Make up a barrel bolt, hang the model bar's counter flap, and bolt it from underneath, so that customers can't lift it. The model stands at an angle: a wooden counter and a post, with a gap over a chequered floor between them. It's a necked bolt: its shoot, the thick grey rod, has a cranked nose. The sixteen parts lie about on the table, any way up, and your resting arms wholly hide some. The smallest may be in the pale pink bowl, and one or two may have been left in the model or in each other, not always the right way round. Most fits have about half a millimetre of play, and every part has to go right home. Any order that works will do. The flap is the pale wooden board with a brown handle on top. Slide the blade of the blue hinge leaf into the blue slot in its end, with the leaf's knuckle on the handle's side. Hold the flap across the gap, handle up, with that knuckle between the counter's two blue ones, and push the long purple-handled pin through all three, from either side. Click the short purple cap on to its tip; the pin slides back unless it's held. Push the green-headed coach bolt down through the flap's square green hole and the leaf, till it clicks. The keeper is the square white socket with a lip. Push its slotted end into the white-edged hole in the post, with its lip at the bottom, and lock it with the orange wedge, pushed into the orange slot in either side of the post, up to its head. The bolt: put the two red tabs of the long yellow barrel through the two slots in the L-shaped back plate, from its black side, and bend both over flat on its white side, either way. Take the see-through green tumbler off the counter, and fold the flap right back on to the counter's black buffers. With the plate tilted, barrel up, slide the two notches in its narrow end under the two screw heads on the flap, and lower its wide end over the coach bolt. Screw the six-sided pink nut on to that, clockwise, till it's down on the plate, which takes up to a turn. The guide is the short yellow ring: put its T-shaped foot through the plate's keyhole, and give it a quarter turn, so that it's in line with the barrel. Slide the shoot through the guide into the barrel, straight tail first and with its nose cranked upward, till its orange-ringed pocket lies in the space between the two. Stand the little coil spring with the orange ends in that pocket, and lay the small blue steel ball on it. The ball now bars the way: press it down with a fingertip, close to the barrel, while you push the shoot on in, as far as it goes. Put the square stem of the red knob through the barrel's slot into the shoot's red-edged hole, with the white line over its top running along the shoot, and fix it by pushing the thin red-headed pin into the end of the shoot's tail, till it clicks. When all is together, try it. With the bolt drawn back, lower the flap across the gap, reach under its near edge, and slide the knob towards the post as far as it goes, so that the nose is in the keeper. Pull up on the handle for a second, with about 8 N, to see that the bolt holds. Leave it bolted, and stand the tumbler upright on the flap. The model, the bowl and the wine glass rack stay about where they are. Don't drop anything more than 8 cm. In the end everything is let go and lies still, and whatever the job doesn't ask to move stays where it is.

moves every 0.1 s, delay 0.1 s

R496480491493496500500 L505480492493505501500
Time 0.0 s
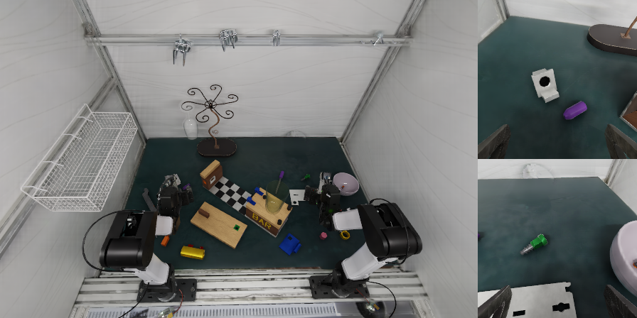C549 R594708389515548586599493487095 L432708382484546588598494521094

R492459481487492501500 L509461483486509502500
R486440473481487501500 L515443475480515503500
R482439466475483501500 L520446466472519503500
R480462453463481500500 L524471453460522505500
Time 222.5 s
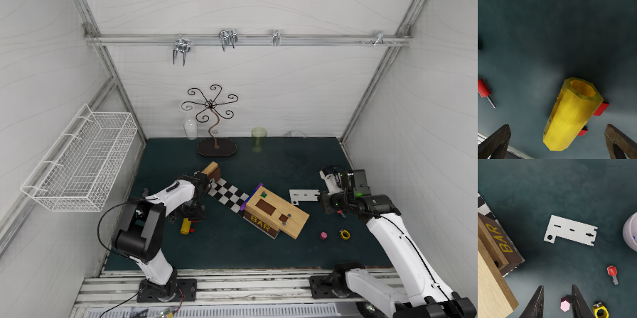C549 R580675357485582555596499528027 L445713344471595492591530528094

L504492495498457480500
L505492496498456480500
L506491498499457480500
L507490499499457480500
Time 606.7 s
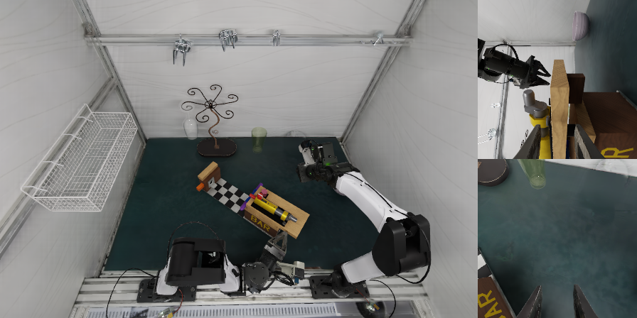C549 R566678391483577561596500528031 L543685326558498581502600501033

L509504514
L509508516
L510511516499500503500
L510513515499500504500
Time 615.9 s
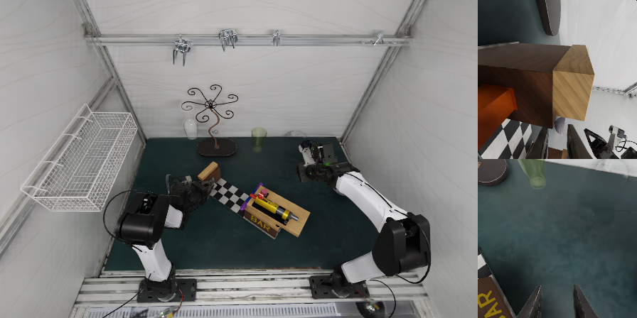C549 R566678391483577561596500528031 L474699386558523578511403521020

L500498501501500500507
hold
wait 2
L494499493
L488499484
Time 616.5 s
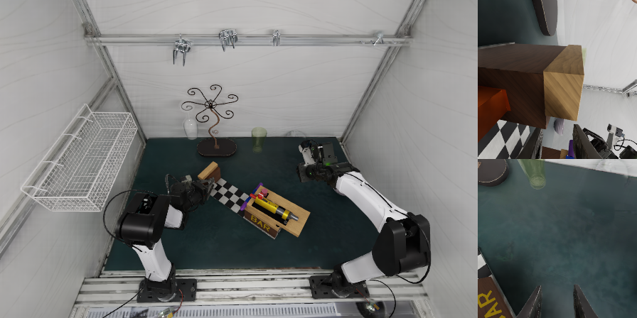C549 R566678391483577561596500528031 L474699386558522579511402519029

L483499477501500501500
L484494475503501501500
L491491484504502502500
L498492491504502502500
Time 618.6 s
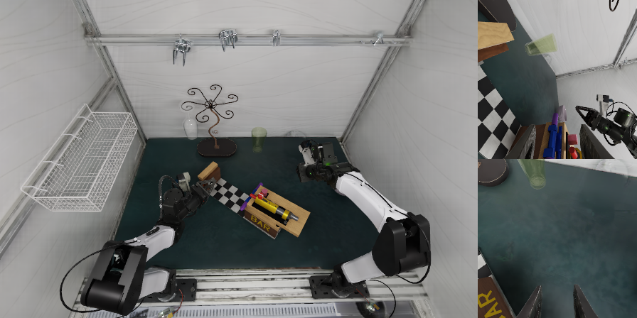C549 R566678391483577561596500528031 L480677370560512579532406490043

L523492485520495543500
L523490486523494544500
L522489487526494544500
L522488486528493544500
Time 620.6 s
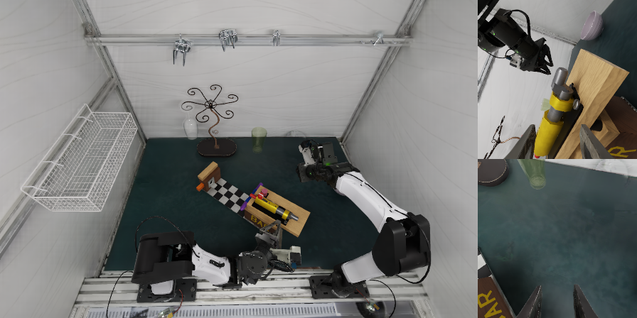C549 R566678391483577561596500528031 L539679330556504583521596481043

L518524490518498517500
L508506497511497507500
L502489501505497498500
L501489502502497495500
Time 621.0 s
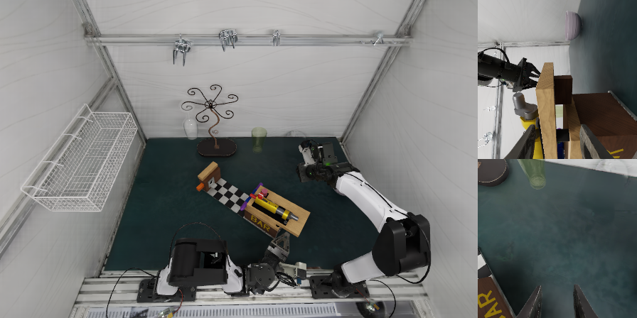C549 R566678391483577561596500528031 L545688326557502582497600499043

L501494502500497496500
L501497502500498497500
hold
L501502500
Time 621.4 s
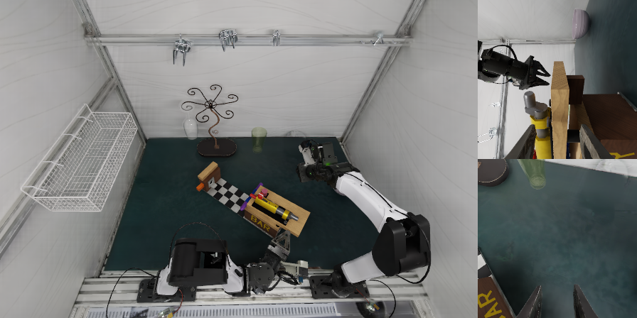C549 R566678391483577561596500528031 L545685326556499583501600501043

L501505500
L501505500
L501503499
hold
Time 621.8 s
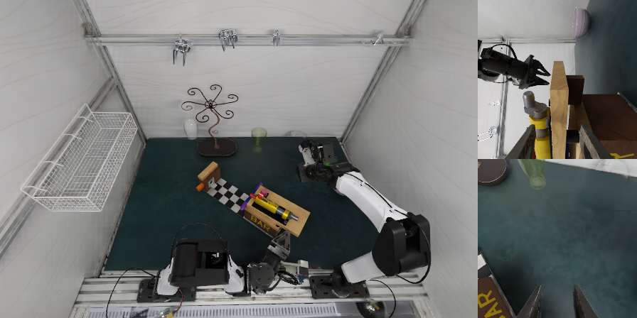C549 R566678391483577561596500528031 L545686327555499583501600501043

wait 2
L503501505
L505501511499499500500
L508502515
L508503517
L508505518
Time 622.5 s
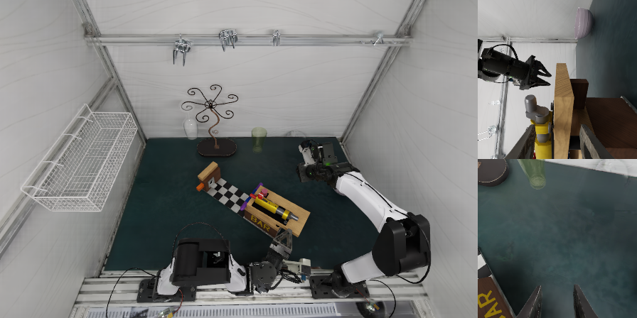C549 R566678391483577561596500528031 L547685328554498584503600501043

L509506516
L509506514
L509506513
L506506509
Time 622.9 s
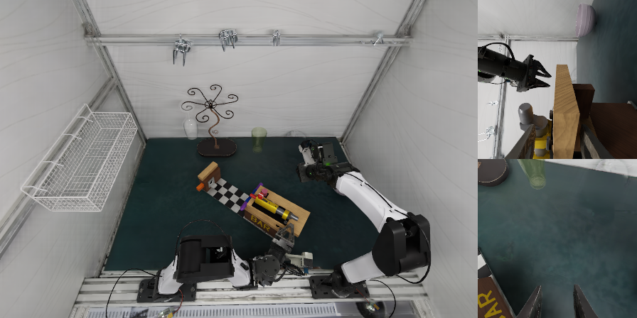C549 R566678391483577561596500528031 L549685333554498584503600500043

L504505506
L502505503
L501505503
L501504503500501502495
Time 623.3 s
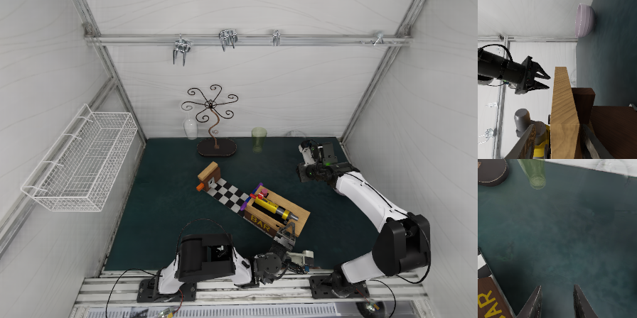C549 R566678391483577561596500528031 L550685334554498584503600500043

L501504503500501502495
L500504503500500501494
L500503503500500501494
L500502501500500501494
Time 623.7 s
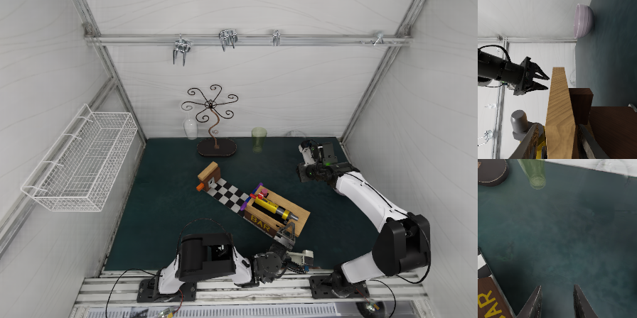C549 R566678391483577561596500528031 L550686334554499584501600500037

L500500500500500500494
L500499500500500500494
L500499500500500500494
L500499500500500500494
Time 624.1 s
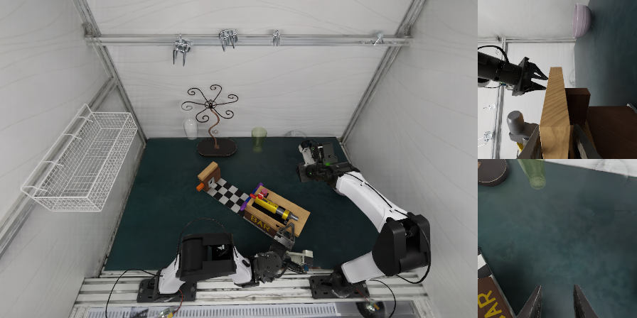C549 R566678391483577561596500528031 L550687335555500584501600500028

L500499500500500499494
L500498500500500499494
L500498500500500499494
L499499500500500500494
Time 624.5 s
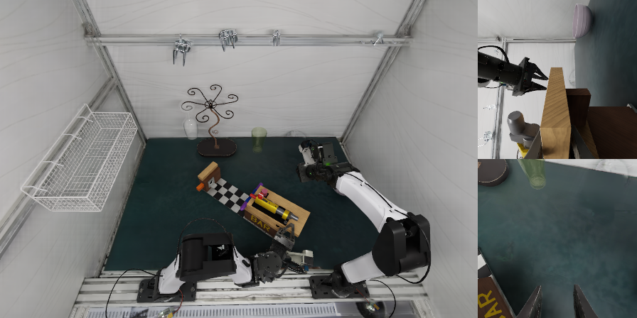C549 R566678391483577561596500528031 L550687335555499584501600500020

L499500500500500500494
L499500500500500500495
L499500500500500500495
L499500500500500500507
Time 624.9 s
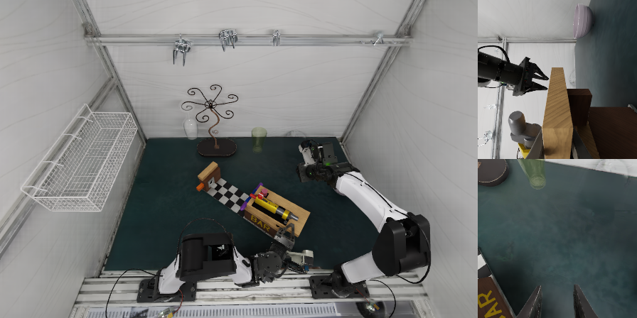C549 R566678391483577561596500528031 L550686335555499584501600500018

hold
L499496500498500498500
L498492501497500496500
L497488501495500494500
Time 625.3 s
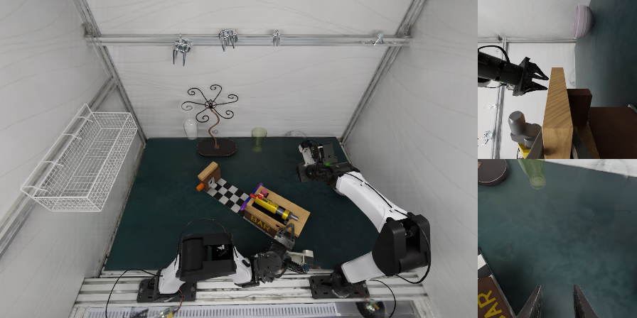C549 R566678391483577561596500528031 L550686335555499584501600500018

L496483501494500492500
L495476502492500489500
L493470503491500485500
L492463505489500481500
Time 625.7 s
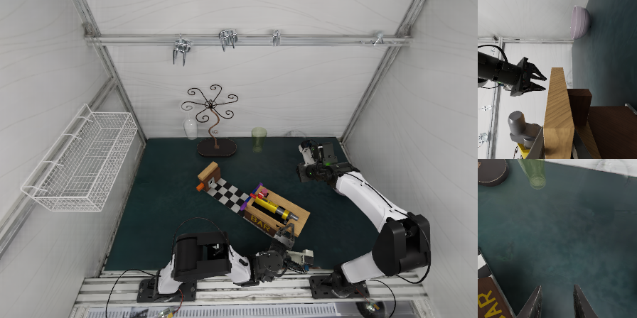C549 R566678391483577561596500528031 L550686334556503583501600496018

L491459507488499477500
L489458508488499477500
L488458509488499477500
L490467508491498481500
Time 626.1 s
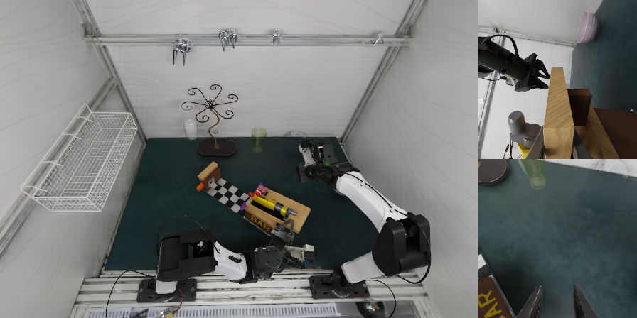C549 R566678391483577561596500528031 L549678335557504582513598486018

L492475506494498485500
L495482505497498489500
L495484505497498490500
L495484504497498490500
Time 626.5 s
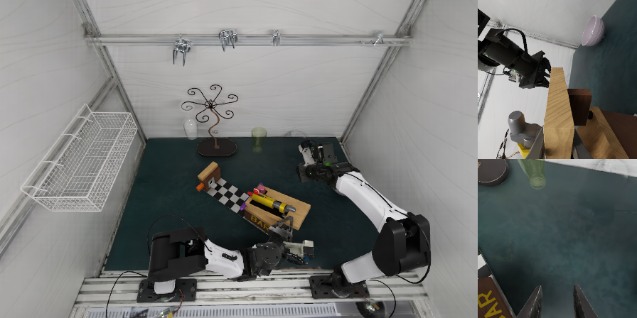C549 R566678391483577561596500528031 L548675336557504582519596482018

L495483505497498490500
L496485504498498491500
L497489503499498493500
L498493502500499496500
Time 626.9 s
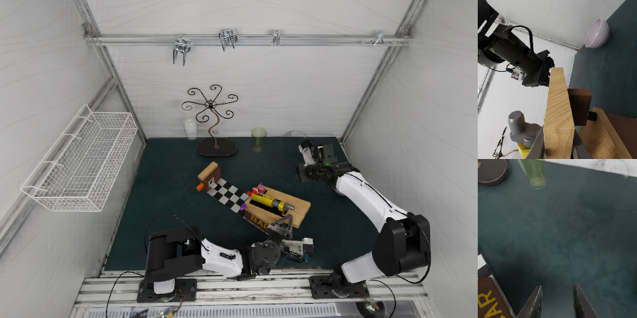C549 R566678391483577561596500528031 L547673336557503582525595480018

L498494502500499497500
L498495502500499497500
L499495501
L499497501
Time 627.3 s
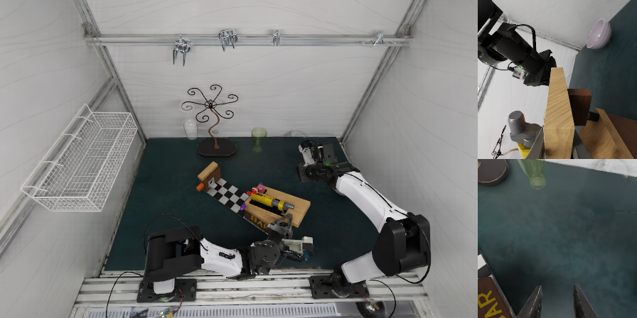C549 R566678391483577561596500528031 L547672337557502582527594479018

L499498501
hold
hold
hold
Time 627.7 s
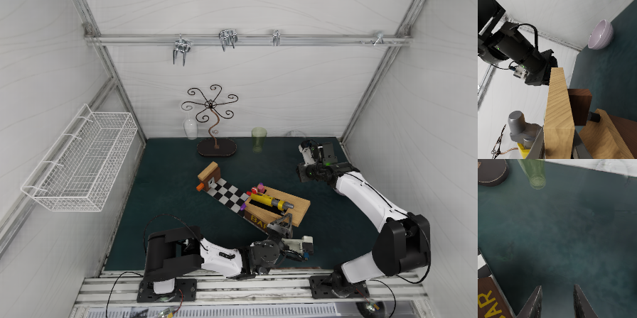C549 R566678391483577561596500528031 L546672337556502583528594479018

hold
L496492502498500497500
L493485505495500493500
L488476508491500488500
L485473510489500486500
L482473511488501485500
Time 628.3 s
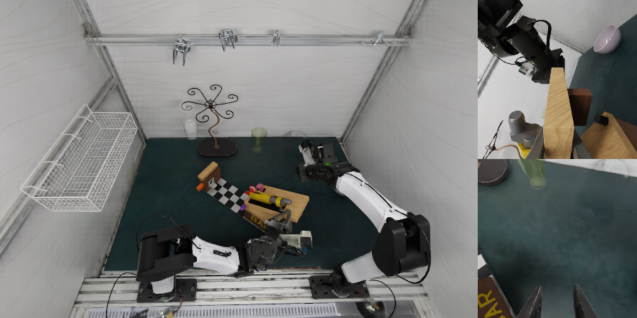C549 R566678391483577561596500528031 L544666339556500583539588474018

L481476511487502486500
L480478512487502486500
L479480512487502486500
L479483512487503487500
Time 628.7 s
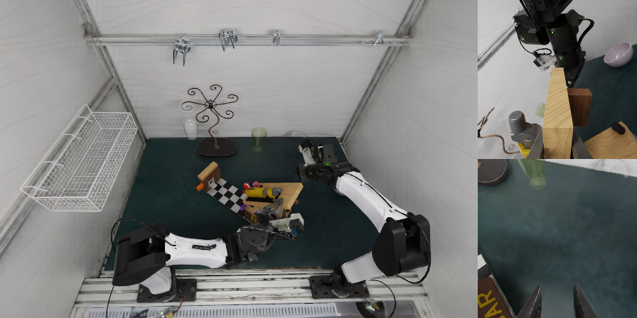C549 R566678391483577561596500528031 L537656343555499583557573462018

L479485513488503487500
L478487513488504487500
L478489513488504487500
L477491514488504487500
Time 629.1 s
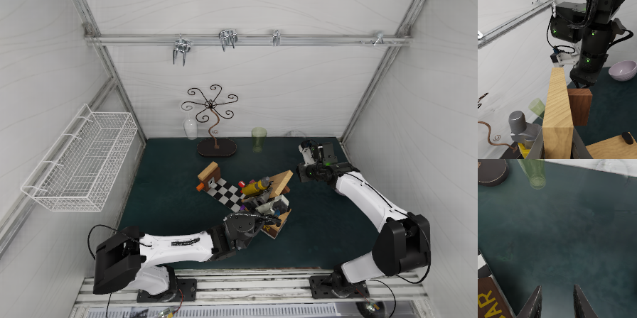C549 R566678391483577561596500528031 L528650349555499583571553453018

L477493514488504487500
L477495515488504487500
L477497515488504487500
L477499515488504487500
